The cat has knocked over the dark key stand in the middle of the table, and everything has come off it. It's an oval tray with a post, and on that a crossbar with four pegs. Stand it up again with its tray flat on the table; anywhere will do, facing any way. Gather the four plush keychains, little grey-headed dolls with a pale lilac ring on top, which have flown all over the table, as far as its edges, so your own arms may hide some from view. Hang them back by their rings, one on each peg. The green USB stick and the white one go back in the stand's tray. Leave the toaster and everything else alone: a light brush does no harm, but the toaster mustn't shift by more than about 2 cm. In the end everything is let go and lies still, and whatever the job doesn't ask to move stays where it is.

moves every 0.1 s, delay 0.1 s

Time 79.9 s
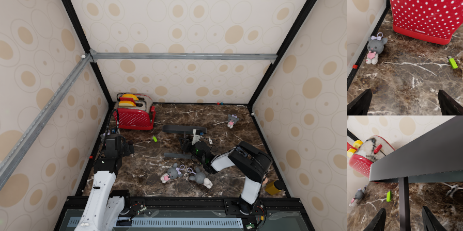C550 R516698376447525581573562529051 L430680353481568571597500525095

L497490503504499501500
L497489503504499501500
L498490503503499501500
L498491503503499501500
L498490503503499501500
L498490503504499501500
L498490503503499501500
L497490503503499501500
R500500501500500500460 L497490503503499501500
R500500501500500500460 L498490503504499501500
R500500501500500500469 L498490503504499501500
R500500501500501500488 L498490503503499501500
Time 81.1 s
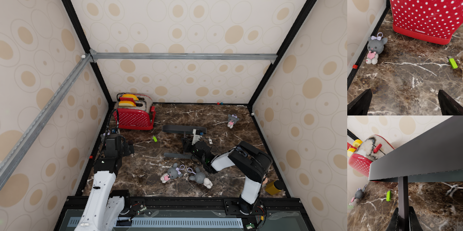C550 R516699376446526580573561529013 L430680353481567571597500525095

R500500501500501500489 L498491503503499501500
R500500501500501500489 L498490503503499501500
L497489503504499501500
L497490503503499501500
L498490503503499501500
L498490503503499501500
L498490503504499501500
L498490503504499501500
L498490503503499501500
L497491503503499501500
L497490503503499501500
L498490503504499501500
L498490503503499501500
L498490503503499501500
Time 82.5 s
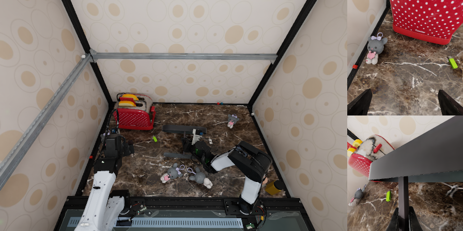C550 R516699376446526580573561529012 L430680353481567571597500525095

L498490503503499501500
L498489503504499501500
R500484501501500501490 L497489503504499501500
R499467503502500503490 L497490503503499501500
R499458502502500503490 L498490503503499501500
R500451501503500503490 L498490503503499501500
R501437503506499503490 L498489503504499501500
R501423506508499504490 L498490503504499501500
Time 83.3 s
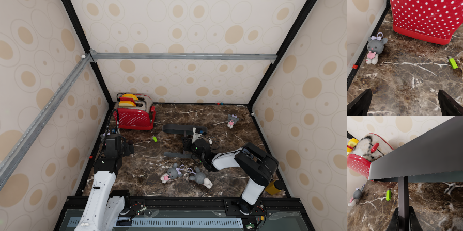C550 R516697375448533579576561524012 L430680353481567571597500525095

R500427507511499506490 L498490503503499501500
R499411511513499510490 L498491503503499501500
R495414512515498512490 L497491503503499501500
R493417512517498513490 L497489503504499501500
R491420511519498515490 L498490503503499501500
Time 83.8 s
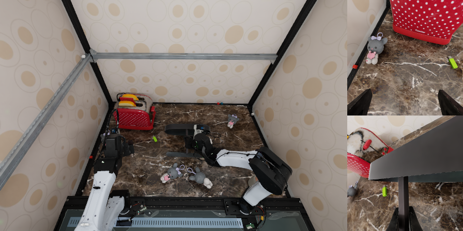C550 R520693375453545576581556517012 L430680353481567571597500525095

R489420511521498516490 L498490503503499501500
R489420511521498517490 L498490503503499501500
R489420511521498517490 L497489503504499501500
R489420511521498517490 L498489503504499501500
R489420511521498517490 L498490503503499501500
R489421511521498517490 L498490503503499501500
R489420511521498517490 L497490503503499501500
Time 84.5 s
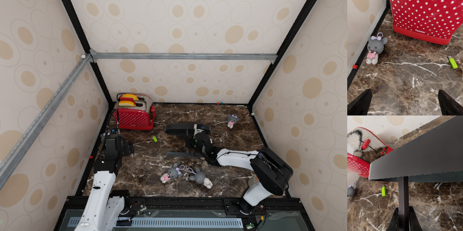C550 R520693375453546575582556516012 L430680353481567571597500525095

R489421511521498517490 L497490503504499501500
R489422512522498517490 L498490503504499501500
R489422512522498517490 L498490503503499501500
R500500500500500500490 L498491503503499501500
L498491503503499501500
R500497501 L498490503503499501500
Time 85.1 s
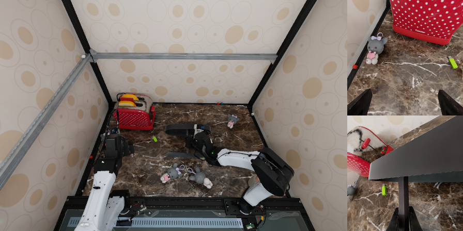C550 R520693374453547575582556516012 L430680353481567571597500525095

R499497500 L497490503503499501500
R500489504496501503490 L497490503504499501500
R501481508491502505490 L498490503504499501500
R502473511486504507490 L498490503503499501500
R503466511483504509490 L498491503503499501500
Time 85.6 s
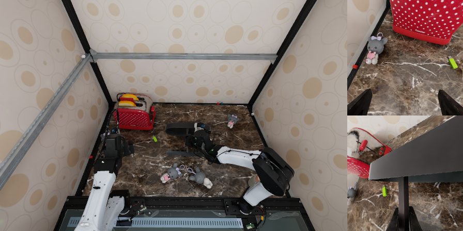C550 R520691376454552573581558510012 L430680353481567571597500525095

R503460511482505511490 L498491503503499501500
R501454512483505514490 L498490503503499501500
R498448514484505516490 L497490503503499501500
R493442518485505518490 L497490503503499501500
R490438521487505519490 L498490503504499501500
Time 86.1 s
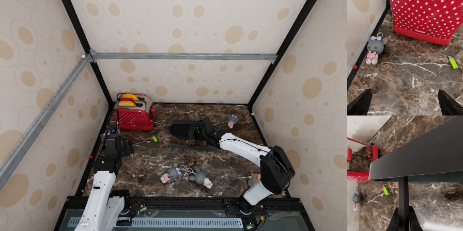C550 R525685379459571557577561481012 L430680353481567571597500525095

R490437521487505520490 L498490503504499501500
R491441519486505519490 L498490503503499501500
R493445517485505519490 L498491503503499501500
R493454514484505518490 L498490503503499501500
R493462512483505518490 L497490503503499501500
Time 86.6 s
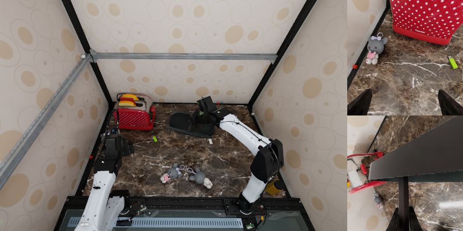C550 R525670388454577544564563455012 L430680353481567571597500525095

R493473510483505518490 L497490503503499501500
R492480509482504519490 L498490503504499501500
R492488508481504519490 L498490503504499501500
R491492508481504520490 L498490503503499501500
R489495506482504521490 L498491503503499501500
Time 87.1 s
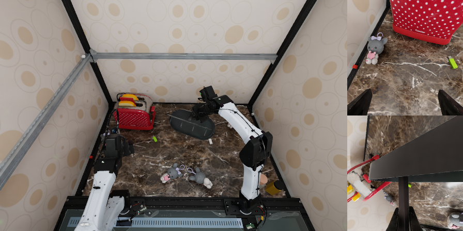C550 R527670394450582528549554431012 L430680353481567571597500525095

R488496502482504521490 L498490503503499501500
R486495499481504522490 L497490503504499501500
R484494497481504523490 L497490503503499501500
R483493496480504524490 L498490503503499501500
R483494494480504524490 L498490503503499501500
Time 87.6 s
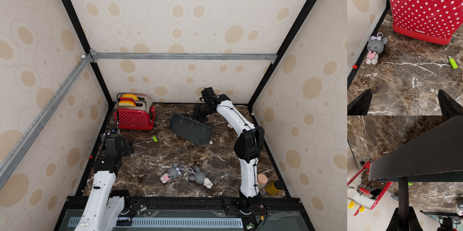C550 R528679397443581514534538414012 L430680353481567571597500525095

R483494493479504524490 L498490503504499501500
R483495492478505525490 L497490503504499501500
R483495491476505525490 L498490503503499501500
R483497490475505526490 L498491503503499501500
R483497489476504525490 L498490503503499501500
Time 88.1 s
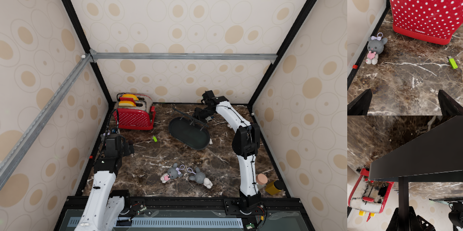C550 R528687398434575503520521404012 L430680353481567571597500525095

R484496488477504524490 L497490503503499501500
R484495487481502522490 L498490503503499501500
R484495486485500521490 L498490503504499501500
R484497486488499519490 L498490503504499501500
R485499486490498518490 L497490503503499501500
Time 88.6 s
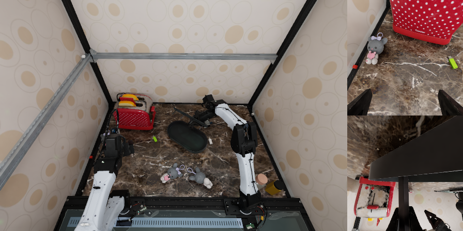C550 R527695398429570497511507401012 L430680353481567571597500525095

R486500487491498517490 L498491503503499501500
R486500488492498517490 L498490503503499501500
R488498487491498515490 L498490503503499501500
R489500487491498513490 L497490503503499501500
R491502486491498511490 L498490503504499501500
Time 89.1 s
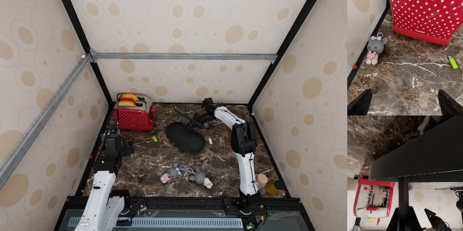C550 R526699398425566497511508401012 L430680353481567571597500525095

R491505486490498511490 L498490503504499501500
R492504485490498510490 L498490503503499501500
R493506485490499509490 L497491503503499501500
R493508485490499508490 L498490503503499501500
R494510485490499507490 L498490503504499501500
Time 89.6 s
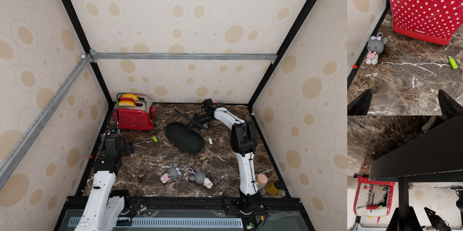C550 R525700398422563497511509401012 L430680353481567571597500525095

R494511485490499506490 L498490503503499501500
R495511485490499506490 L497490503503499501500
R496510485490499505490 L497490503503499501500
R496509485490498505490 L498490503504499501500
R496509485491498504490 L498490503503499501500
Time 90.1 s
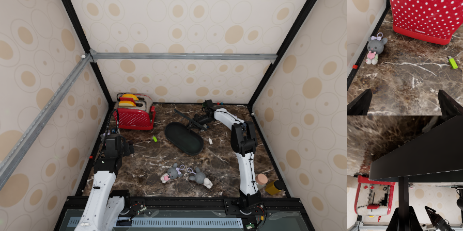C550 R525701398421561497510509401012 L430680353481567571597500525095

R496509485491498504490 L498490503503499501500
R496508485491498504490 L498490503503499501500
R497508486491498504490 L498490503503499501500
R497508486491498504490 L497490503504499501500
R497508486491498504490 L497490503504499501500
R496508485491498504490 L498490503503499501500
R496508485491498504490 L498491503503499501500
R497507486491499504490 L498491503503499501500
R497507486492498503490 L498490503503499501500
R497507486492498503490 L498490503503499501500
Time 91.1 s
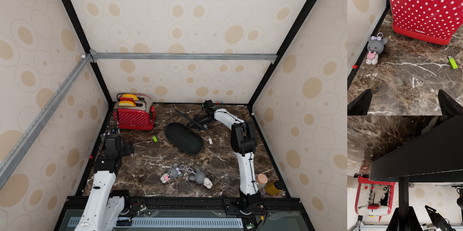C550 R525702398420560497510507401012 L430680353481567571597500525095

R497507486492498503490 L497490503503499501500
R496506486492498503490 L497490503503499501500
R496507486492498503490 L498490503503499501500
R496506486492498503490 L498490503504499501500
R496506486492498503490 L498489503504499501500
R497506486492498503490 L498490503503499501500
R497506487493498503490 L498491503503499501500
R496506487493498503490 L498490503503499501500
R496506487493498503490 L497490502504499501500
R496506486492498503535 L497490503503499501500
R497506486492498503535 L498490503503499501500
R497506486492498503525 L498491503
R497506487493499503500 L498490503504499501500
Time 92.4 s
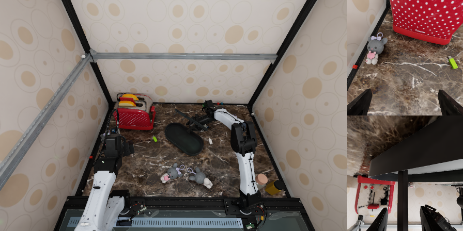C550 R525701398420559496510507401045 L430680353481567571597500525095

R497507487493499502500 L498490503503499501500
R497507487493499502500 L498490503503499501500
R498507487493499502500 L497490503503499501500
R498507487493498502500 L497489502504499501500
R497507487493498502500 L498490503504499501500
R497506487493499502500 L498490503503499501500
R497507487493499502500 L498491503
R498507487493499502500 L498491503503499501500
R497507487493498502500 L498490503503499501500
R497506487493498502500 L497490503503499501500
R497506487493498502500 L497490503503499501500
R497506487493499502500 L498489503504499501500
R497506488493499502500 L498489503504499501500
R497506487493499502500 L498490503503499501500
R498506487493498502500 L498490503503499501500
R507496482491497503500 L504489509503497499460
R517485478489496504500 L511487515504495498460
R515485479490496504500 L509487515504495498469
